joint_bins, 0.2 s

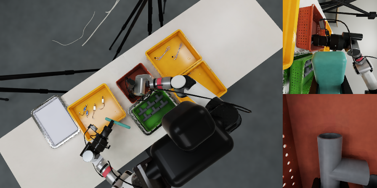R joints -84 -14 77 -44 -78 55 -44, 393 40 22, 3 19 -98, 6 -98 -19, 22. L joints -6 40 19 -81 122 82 101, 300 278 198, 56 -81 -18, 10 -15 98, 28. Camera 244 81 1271, 9 -6 -99, -58 -81 0

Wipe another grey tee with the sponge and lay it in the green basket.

128 128 128 127 128 128 128 0 128 128 128 128 128 128 128 0
